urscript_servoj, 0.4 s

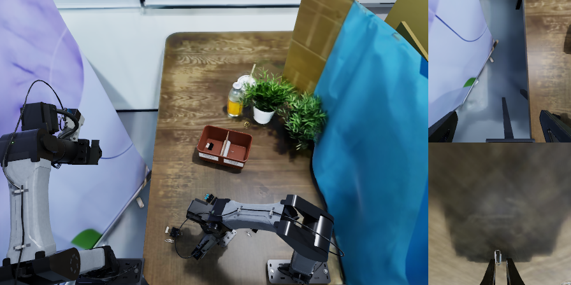R joints 67 101 56 -45 1 -71, 115 -46 17, 1 0 -100, 67 74 1, 14. L joints 12 77 97 -84 5 11, 274 352 312, 46 0 -89, 0 -100 0, 92. Camera -111 -20 965, 55 -1 -84, 0 -100 1
servoj([1.1669, 1.7553, 0.9762, -0.7836, 0.0122, -1.2347]) # right
rq_move(217) # right
servoj([0.2124, 1.3376, 1.6948, -1.4588, 0.0941, 0.1929]) # left
rq_move(1) # left

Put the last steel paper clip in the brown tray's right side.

servoj([1.1661, 1.7800, 0.9858, -0.7958, 0.0159, -1.2446]) # right
rq_move(219) # right
rq_move(0) # left
